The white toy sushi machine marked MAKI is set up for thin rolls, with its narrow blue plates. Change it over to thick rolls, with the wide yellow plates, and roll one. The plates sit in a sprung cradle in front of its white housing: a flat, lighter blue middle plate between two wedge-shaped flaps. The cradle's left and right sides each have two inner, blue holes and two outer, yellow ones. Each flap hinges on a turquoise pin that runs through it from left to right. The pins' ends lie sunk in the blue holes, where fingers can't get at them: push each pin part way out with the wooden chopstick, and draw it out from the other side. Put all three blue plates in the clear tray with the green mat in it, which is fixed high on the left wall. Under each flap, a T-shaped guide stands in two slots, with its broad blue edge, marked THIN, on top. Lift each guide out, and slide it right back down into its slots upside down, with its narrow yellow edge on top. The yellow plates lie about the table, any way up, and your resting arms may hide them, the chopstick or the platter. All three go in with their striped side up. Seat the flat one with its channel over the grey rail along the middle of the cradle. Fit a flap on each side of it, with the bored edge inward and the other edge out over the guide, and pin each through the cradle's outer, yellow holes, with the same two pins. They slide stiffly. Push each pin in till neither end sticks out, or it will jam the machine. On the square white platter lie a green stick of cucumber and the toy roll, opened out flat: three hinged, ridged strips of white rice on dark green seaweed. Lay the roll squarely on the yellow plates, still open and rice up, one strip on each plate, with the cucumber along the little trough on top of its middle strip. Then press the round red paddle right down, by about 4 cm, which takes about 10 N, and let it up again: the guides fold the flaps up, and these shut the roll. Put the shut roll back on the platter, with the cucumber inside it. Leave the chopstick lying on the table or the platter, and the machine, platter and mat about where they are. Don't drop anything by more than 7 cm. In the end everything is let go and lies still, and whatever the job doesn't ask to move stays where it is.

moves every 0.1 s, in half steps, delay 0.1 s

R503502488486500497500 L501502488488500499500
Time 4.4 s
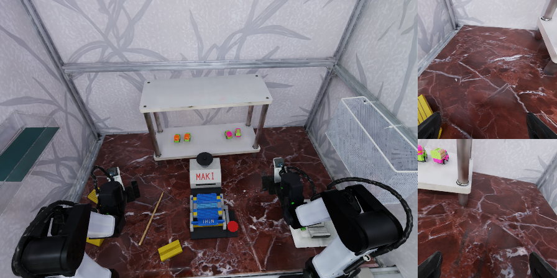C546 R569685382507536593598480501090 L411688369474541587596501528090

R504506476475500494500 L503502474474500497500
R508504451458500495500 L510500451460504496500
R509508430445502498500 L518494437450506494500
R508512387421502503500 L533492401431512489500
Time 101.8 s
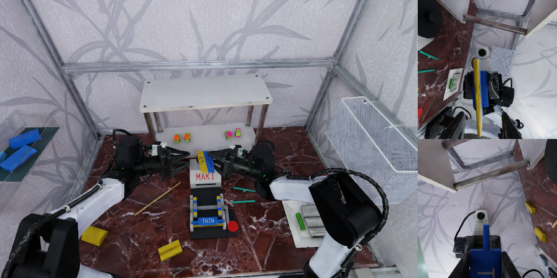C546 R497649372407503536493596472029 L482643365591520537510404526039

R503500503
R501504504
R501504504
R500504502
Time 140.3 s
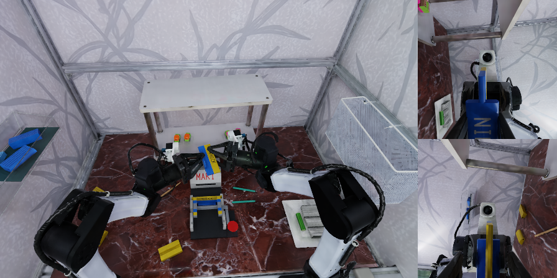C546 R497644373403501523503599511045 L495645368585493552498401490029

R500502500498500500460
R500502500500500500460
R500500500500500500475
R500500500500500500494
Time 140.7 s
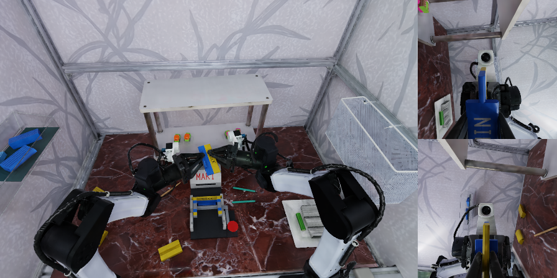C546 R497645373403501523504599510006 L495645368585493552498401490029

R500498500500500500495
R500500500500500500495
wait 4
L500500500500500500518
L500500500500500500518
L500500500500500500513
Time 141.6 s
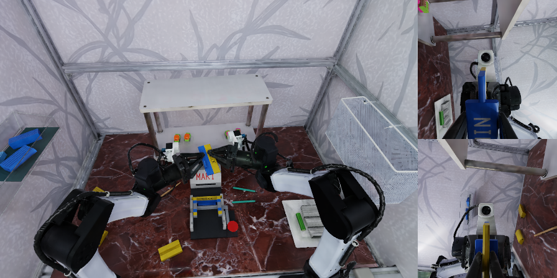C546 R497645373403501523504599510006 L495645368585493552498401490039

hold
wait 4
L483502487500502500500
L468504473
L449506464
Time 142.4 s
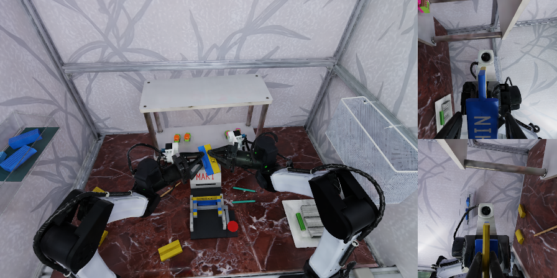C546 R497645373403502523504599510006 L494646367585493553498400490046

L445500463
R506520491513498483495 L454496470
R513540483525498467495 L465494475503504497500
R527550459541492451495 L484494482503506497500
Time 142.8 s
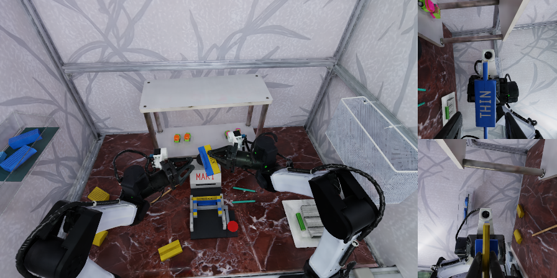C546 R497647373403505523508599512006 L485647363584494554499400490046

R540542438556486442495 L495494486501506496500
R538538425565480438495 L502494492
R530550423568476435495 L501496494
R502576426562470433495 L501496496
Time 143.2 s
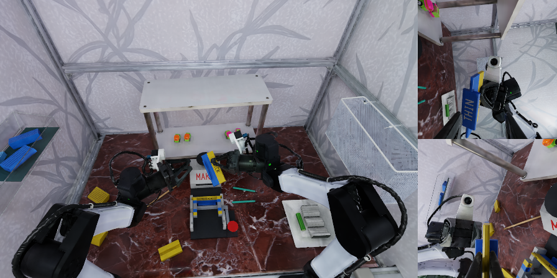C546 R501650366405523523530587538006 L483647362584493553499401490046

R477588426558466432495 L501496496
R469584426557458432495 L500498498
R471574427558452434495
R483568428557446438495
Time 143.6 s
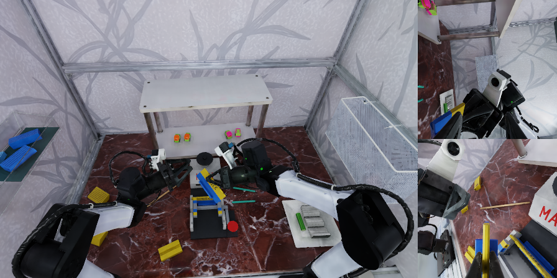C546 R496661354412546516543559568006 L484646361585492552497401489046

R493576424553444439495 L498504501
R503576422546440440495 L498504501
R508570421544438441495 L500506502
R512556427539440450495 L501504502
